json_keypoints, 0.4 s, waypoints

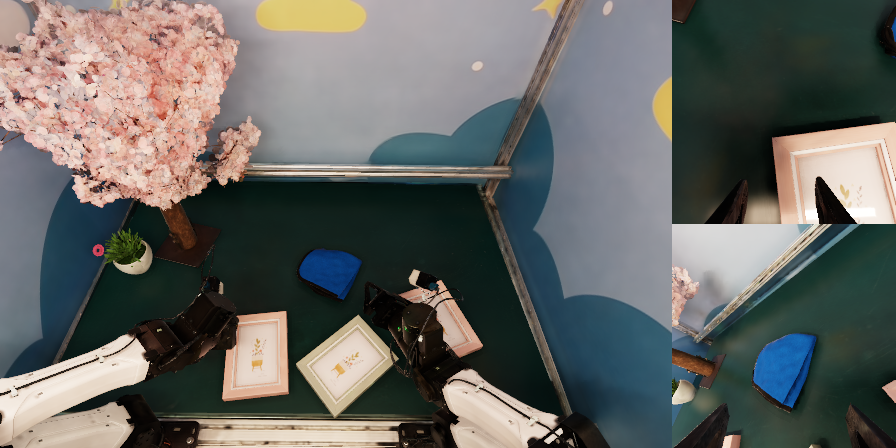R 281 -180 123, 89 33 -31, 4 -74 -67, 85. L 226 185 70, 60 -4 -80, 0 -100 5, 49. Camera -130 -75 868, 64 0 -77, 1 -100 0
{"right": {"points": [174.0, -219.1, 160.6, 279.2, -141.1, 158.5, 283.3, -218.7, 88.4]}, "left": {"points": [153.8, 190.1, 165.6, 225.9, 150.3, 71.6, 226.0, 219.4, 68.0]}}

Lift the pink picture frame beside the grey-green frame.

{"right": {"points": [144.3, -186.4, 159.9, 257.1, -121.3, 171.6, 253.4, -182.9, 88.0]}, "left": {"points": [127.9, 166.2, 163.3, 191.4, 137.9, 59.6, 184.4, 206.2, 59.4]}}
